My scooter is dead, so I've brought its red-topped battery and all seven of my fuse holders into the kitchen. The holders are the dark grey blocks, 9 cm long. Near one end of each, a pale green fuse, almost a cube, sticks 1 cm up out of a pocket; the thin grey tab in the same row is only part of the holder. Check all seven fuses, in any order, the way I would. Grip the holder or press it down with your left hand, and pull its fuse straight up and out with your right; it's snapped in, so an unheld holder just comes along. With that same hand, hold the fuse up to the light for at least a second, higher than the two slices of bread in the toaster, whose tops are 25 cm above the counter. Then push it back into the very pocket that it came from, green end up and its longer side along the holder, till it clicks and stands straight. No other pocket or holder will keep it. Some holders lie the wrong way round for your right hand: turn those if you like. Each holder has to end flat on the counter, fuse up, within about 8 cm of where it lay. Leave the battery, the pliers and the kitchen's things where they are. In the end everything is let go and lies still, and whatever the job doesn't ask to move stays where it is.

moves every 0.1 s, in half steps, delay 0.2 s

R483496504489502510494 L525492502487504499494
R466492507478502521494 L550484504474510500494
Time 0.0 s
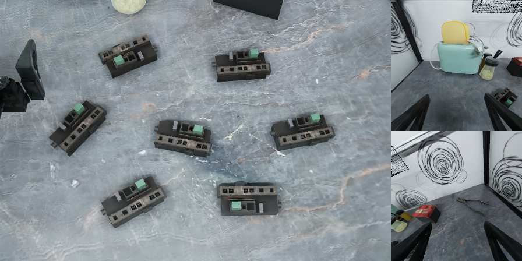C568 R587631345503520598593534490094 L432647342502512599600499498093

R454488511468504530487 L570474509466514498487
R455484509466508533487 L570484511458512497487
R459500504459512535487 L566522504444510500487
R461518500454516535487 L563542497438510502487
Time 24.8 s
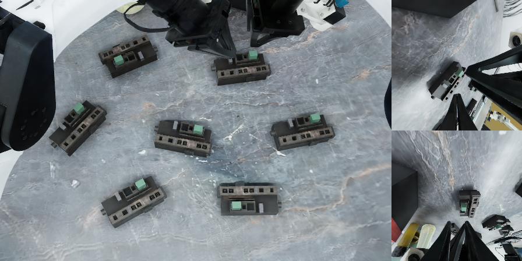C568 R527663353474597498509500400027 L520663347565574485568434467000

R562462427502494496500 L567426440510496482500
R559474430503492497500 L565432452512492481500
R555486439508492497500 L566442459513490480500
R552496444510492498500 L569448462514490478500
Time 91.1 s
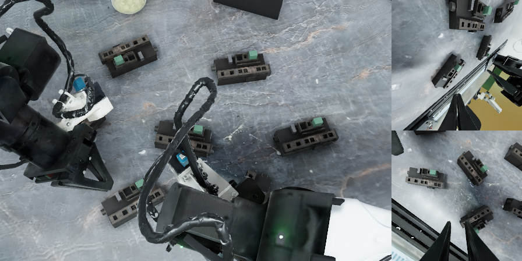C568 R507662285479590539579493560027 L474660290562574475575435490000

R431492529512516518500 L507502505524496484500
R439488526511514516500 L514498508522498484500
R443490526510512513500 L517498505517498486500
R450492524509510510500 L519496506514498487500
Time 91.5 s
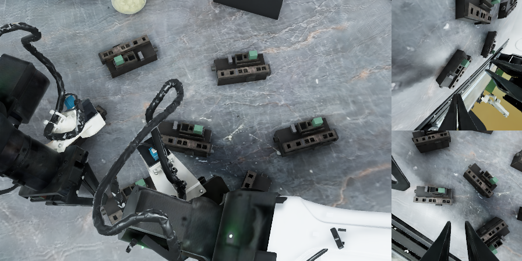C568 R496665288477587544584495554027 L472664287564574480573433487000

R460492522507508509500 L519494506514498487500
R464490517506506507500 L517490507514498487500
R469490517506506507500 L517488507512498488500
R469490515506504507500 L517488507512498488500
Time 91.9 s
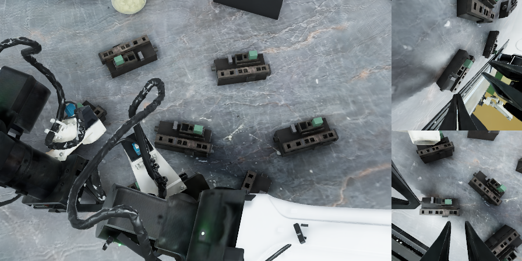C568 R490666290476585546586497550027 L472667285565574483573433486000

R472490514506504507500 L515490506512498488500
R472492514507504505500 L514490504512498488500
R475490513505504504500 L515488506511498490500
R480488511505504504500 L514484508509500489500
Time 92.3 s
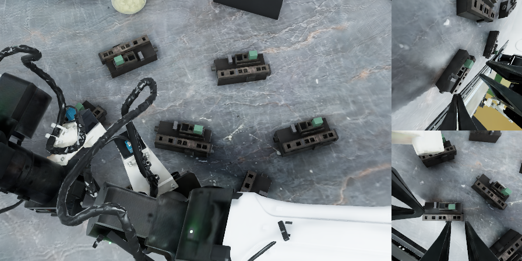C568 R487667291475584547587498549027 L473668284566574485572432485000

R487486510505502504500 L512484512509500489500
R490486509 L510484511508500491500
R490486509 L510484511508500491500
R492488509 L511484509508500491500
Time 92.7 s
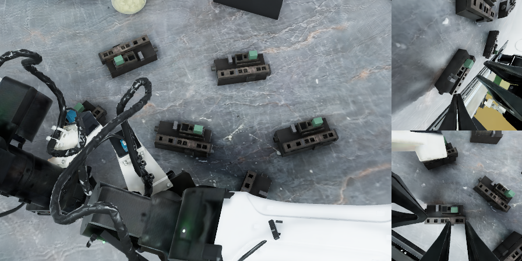C568 R486667292475584548588499548027 L473668284566573486572432485000

R492488508 L509486508506500492500
R495492507 L507488505505500493500
R498498504 L504494502
hold
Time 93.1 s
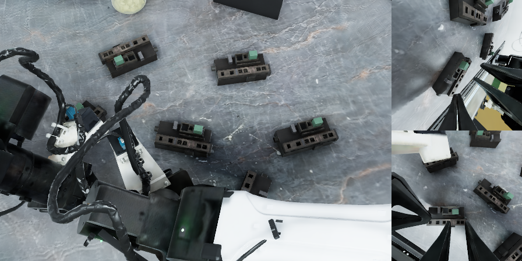C568 R485666293474583549588499548027 L474667285569572488570430483000

hold
hold
hold
R489502510 L505514504
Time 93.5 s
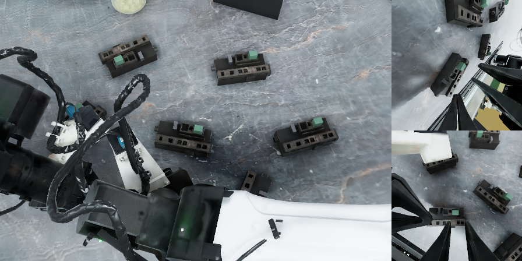C568 R484666293474583550588499548027 L475666286570571488569430482000

R478506521501500503500 L512524507
R480510522 L512534507
R489514515 L508536506
R497516507 L500532509
R498518504 L499530508
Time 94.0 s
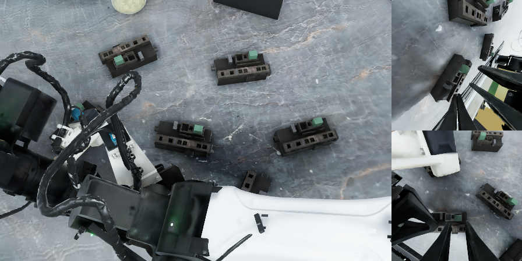C568 R482667295473582550588499548027 L476669286570571488569429483000

R502518501 L497524507
R506520501 L488526502500500509500
R509520500 L480528496499498517500
R512522498 L473530493498498521500
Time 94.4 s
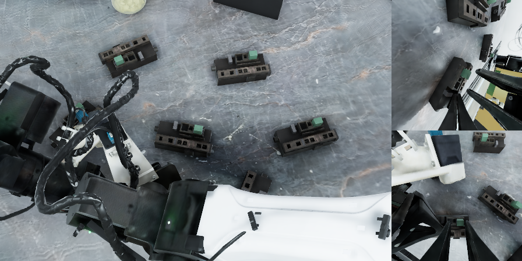C568 R480667296472581551588501548027 L478670286573567487565426482000

R514524497 L469532491496496524500
R516526498496500494500 L464534487494496528500
R514522497 L465534489494496528500
R514520497 L465534489495496526500
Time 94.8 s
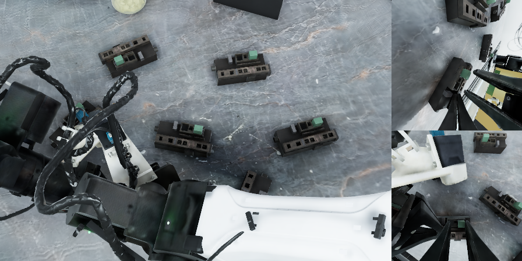C568 R479668296471581551588501548027 L478670286573568487565426482000

R514516497 L467534490495496526500
R514516497 L467534490495496526500
R514516497 L467534490495496526500
R512514497 L467534490495496526500
R508510497 L467534490495496526500
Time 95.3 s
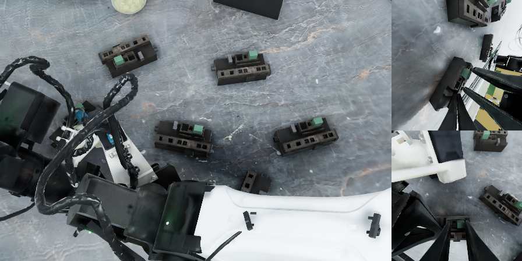C568 R480669296472581551588500548027 L477670286572568488566427482000

R503506497 L467534490495498526500
R502504496 L467534490496496524500
L467534490496496524500
L467534490496498524500
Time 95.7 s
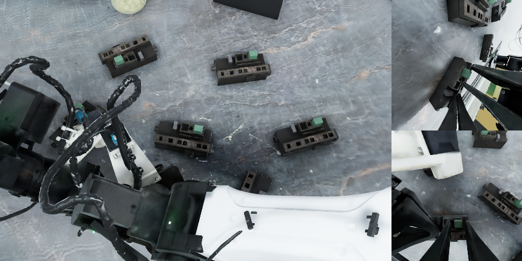C568 R481671296473582550588500548027 L477670286572568488566427482000

L467534490496498524500
L467534490496498524500
R500500500500500500494 L452554475490496537500
R500498500502500501494 L434576461484494547500
R500498500502500501487 L424586454481494553500
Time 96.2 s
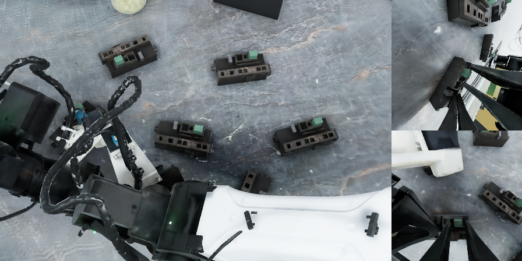C568 R481671295473583550588500548026 L477670286572568488566427482000

R496490505501500503488 L424584454481494553500
R492480508504502506490 L426582455481494553500
R485456509505502509492 L427578457484494552500
R482434512506502511495 L427580457484494552500
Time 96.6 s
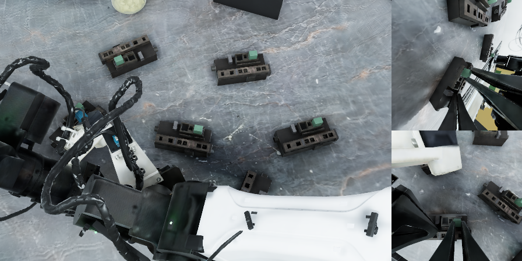C568 R482671295474583550588499548013 L477671286572568488566427482000

R483404510504502511495 L427580457484494552500
R485378509504502511504 L429580458484494552500
R488360508506502511500 L428580460484494552500
R498364504504502506500 L428580460484494552500
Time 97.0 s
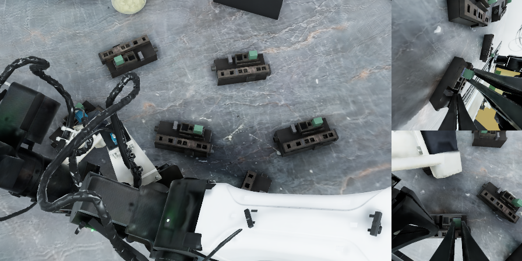C568 R480665296473583550588500548013 L477671286572568488566427483000

R513382501 L428578460484494552500
R518392499 L428578460484494552500
R522392499501500494500 L429578458484494552500
R522386499 L427580457484494552500
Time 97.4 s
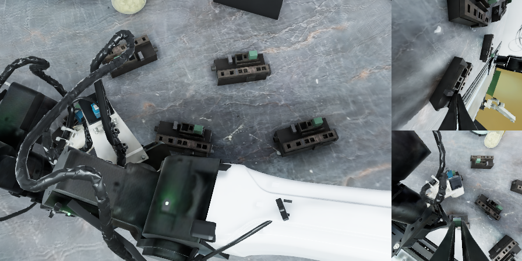C568 R478649297470581550588503548013 L477671286572568488566427483000

R522384499 L427580457484494552500
R523384497502500496500 L426580459484494552500
R526386496 L428580460484494552500
R526394496500502496500 L429580458484494552500
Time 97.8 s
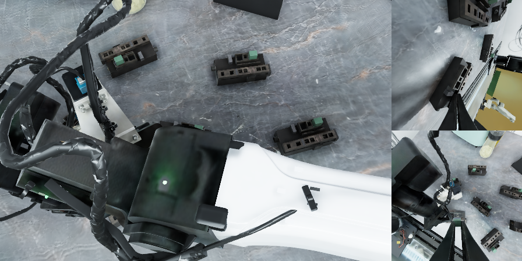C568 R477635297471581550588502548013 L477671286572568488566427483000

R526430496499502493500 L428578460484496552500
R526452496498502488500 L428578460484496552500
R523470497497502486500 L426580459484494552500
R516468498498502488500 L426580455484496552500
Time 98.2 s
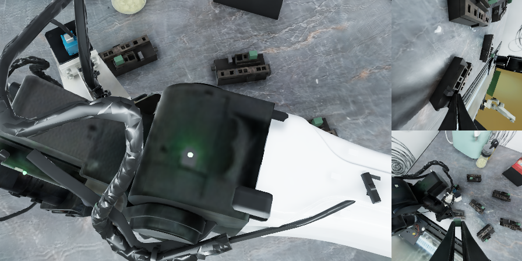C568 R478618296469581550588504548013 L477671286572568488566427483000

R516464498499502493500 L427580457484496552500
R516466498 L427578457484496552500
R515472500 L427578457484496552500
R513476501 L427580457484496552500
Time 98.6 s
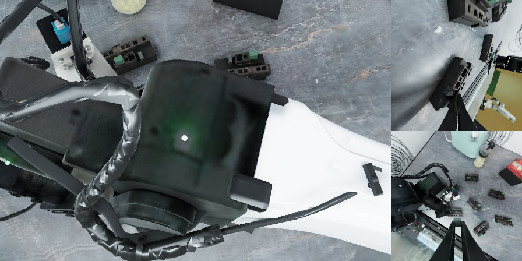C568 R479614296472582550588501548013 L477671286572568488566427483000

R511478500 L428580456484496552500
R509476500 L426580455484496552500
R509476500 L427580457484496552500
R509482500 L427580457484496552500
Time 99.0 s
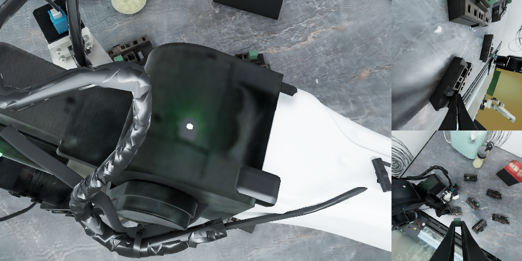C568 R479610296473583549588500548013 L477671286572568488566427483000

R509488500 L427578457484496552500
R508492501 L427580457484496552500
R506492502 L427580457484496552500
R504490502 L426580455484496552500
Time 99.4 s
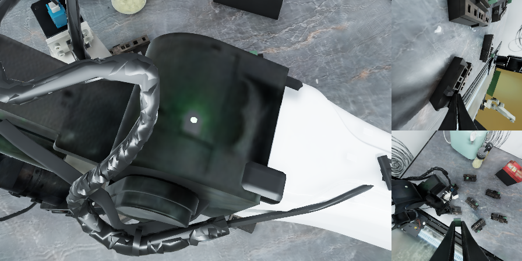C568 R480609296473583549588500548013 L477671286572568488566427483000

R504490502 L426580455484496552500
R504492502 L427580457484496552500
R504494502 L427578457484496552500
R501496503 L427578457484496552500
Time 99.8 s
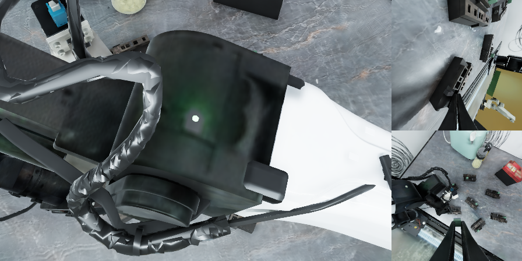C568 R480608296473583549588500548013 L477671286572568488566427483000

R501496503 L427580457484496552500
L426580455484496552500
L426580455484496552500
L427580457484496552500
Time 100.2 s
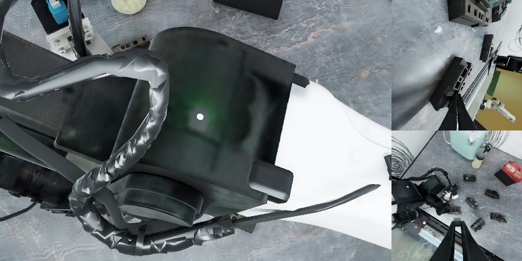C568 R480608296473583549588500548013 L477671286572568488566427483000

L427580457484496552500
L427578457484496552500
L427580457484496552500
L427578457484496552500
L426580455484496552500
L426580455484496552500
L426580455484496552500
L427578457484496552500
R500532500496498500500 L427580457484496552500
R501562498491498500500 L427580457484496552500
R499580497488498503500 L427580457484496552500
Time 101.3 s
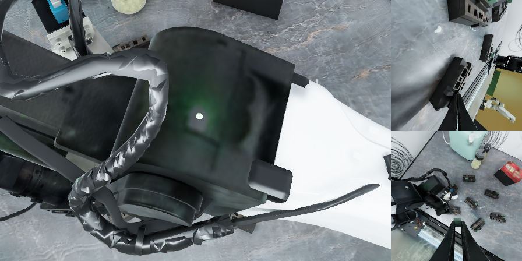C568 R481609296474583550588499547013 L477671286572568488566427483000

R492566492486498513500 L427578457484496552500
R482550490486496522500 L427578457484496552500
R481544489487496525500 L426580455484496552500
R478550490485496524500 L426580455484496552500
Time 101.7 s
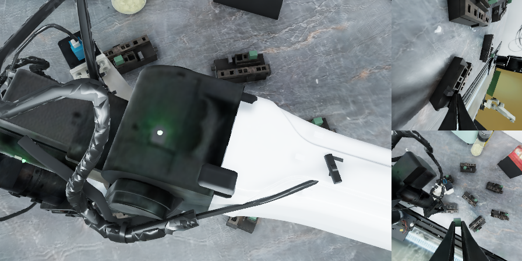C568 R484628297482588544588495546013 L477671286572568488566427483000

R478554490485496524500 L428580456484496552500
R478556490483496523500 L427580457484496552500
R478556490483496523500 L427580457484496552500
R476554490483496523500 L427578457484496552500
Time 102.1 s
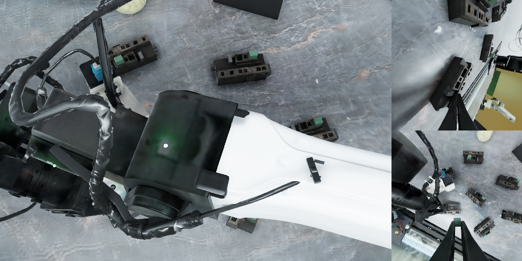C568 R484640296480590538589500546013 L477671286572568488566427483000

R474552489486496522500 L427578457484496552500
R474552489486496522500 L427580457484496552500
R474548491487496520500 L426580455484496552500
R475544492488496519500 L426580455484496552500
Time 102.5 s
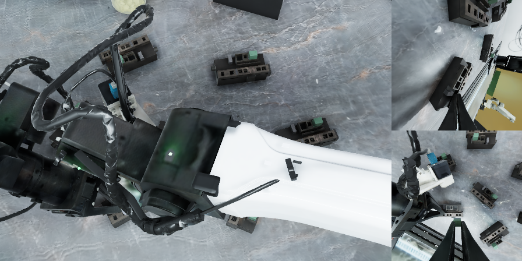C568 R485653296478592532589506545013 L477671286572568488566427483000

R475538492489496515500 L427580457484496552500
R478534490490496513500 L427578457484496552500
R481532489492496509500 L427578457484496552500
R484526491492496508500 L428580456484496552500
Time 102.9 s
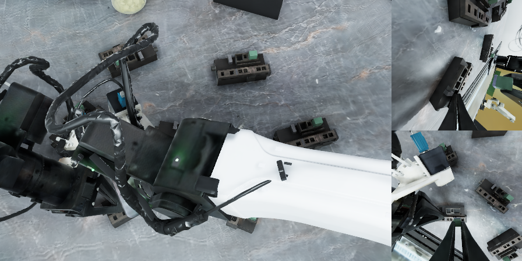C568 R483661295473592528589512545013 L477671286572568488566427483000

R486522492494498508500 L426580455484496552500
R488520493495498507500 L427580457484496552500
R491520492495498507500 L427578457484496552500
R491520492496496505500 L427580457484496552500
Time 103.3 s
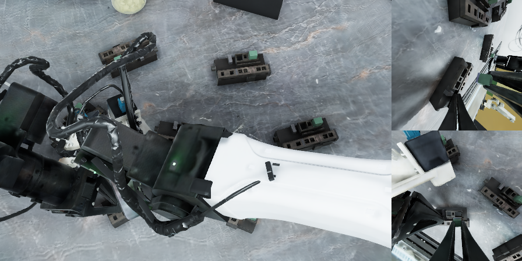C568 R483665295472592526588514544013 L477671286572568488566427483000

R493522491496496505500 L426580455484496552500
R493516491496496505500 L428580456484496552500
R492510492496496505500 L427578457484496552500
R491504492496496505500 L427578457484496552500
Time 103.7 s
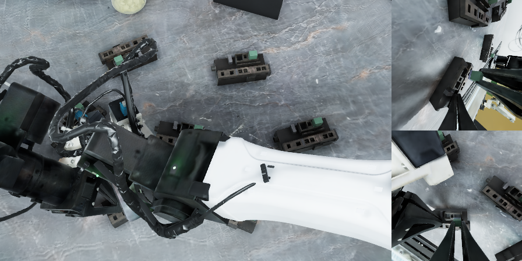C568 R482668295472592526589514544013 L477671286572568488566427483000

R491502492496496505500 L427578457484496552500
R493504491496496505500 L426580455484496552500
R493504491494496504500 L426580455484496552500
R495504491497496503500 L426580455484496552500
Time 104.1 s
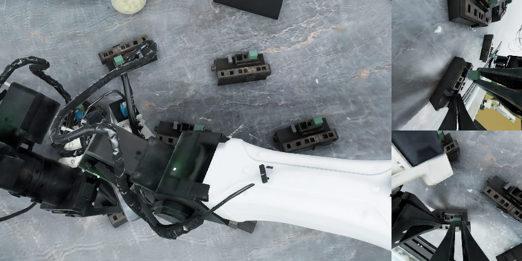C568 R482668295471592526588515544013 L477671286572568488566427483000

R496502494 L427580457484496552500
L427580457484496552500
L427580457484496552500
L427578457484496552500
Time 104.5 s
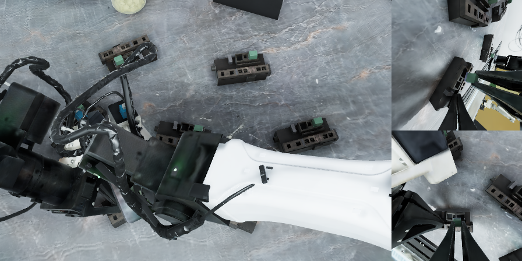C568 R481668294469592525588517545013 L477671286572568488566427483000

L427578457484496552500
R502506501 L427580457484496552500
R504512502 L426580455484496552500
R503512503501500498500 L426580455484496552500
R503510503502502496500 L427580457484496552500
R501506503 L427578457484496552500
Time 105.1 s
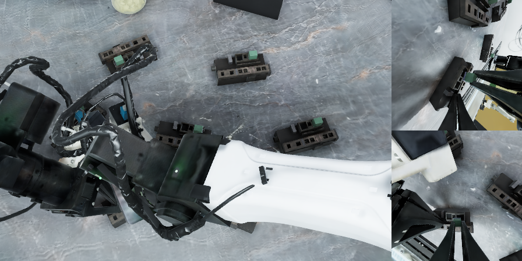C568 R482669294469592524588517545013 L477671286572568488566427483000

R503506503 L427578457484496552500
R511508509503504493500 L428580456484496552500
R520510513507506490500 L426580455484496552500
R525512517507506488500 L427580457484496552500
R531514520508508486500 L427578457484496552500
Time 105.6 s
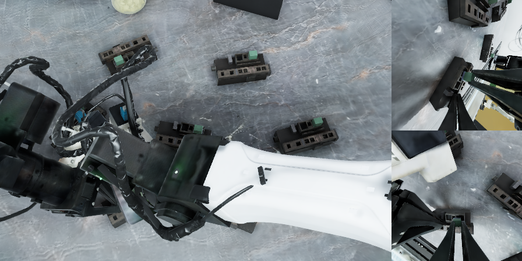C568 R481670294469592525588517545013 L477671286572568488566427483000

R525510522509508489500 L427580457484496552500
R517506525510508491500 L428580456484496552500
R526512525519508486500 L426580455484496552500
R534516523530508480500 L427580457484496552500
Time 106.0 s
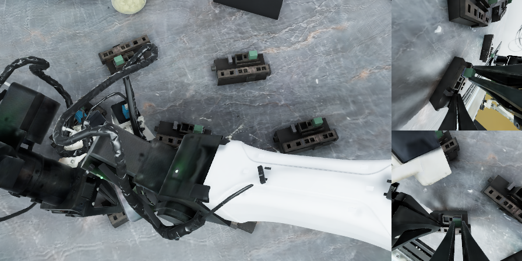C568 R482670296470592527588516544013 L477671286572568488566427483000

R532520521537506479500 L427578457484496552500
R531520518541506481500 L427578457484496552500
R529524513536504483500 L427580457484496552500
R527526507529502484500 L426580455484496552500
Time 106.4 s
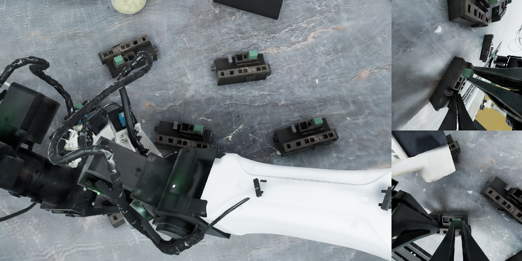C568 R482671295472589535588509546013 L477671286572568488566427483000

R526524505522502484500 L426580455484496552500
R525526502513502484500 L428580456484496552500
R525528498506500485500 L427580457484496552500
R525530493500500485500 L427578457484496552500
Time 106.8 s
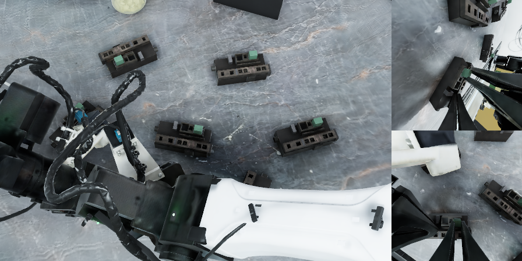C568 R482671295473584546588502548013 L477671286572568488566427483000

R523534488497498486500 L427578457484496552500
R522536484493498486500 L427578457484496552500
R523536486493498486500 L426580455484496552500
R523536486493498486500 L426580455484496552500
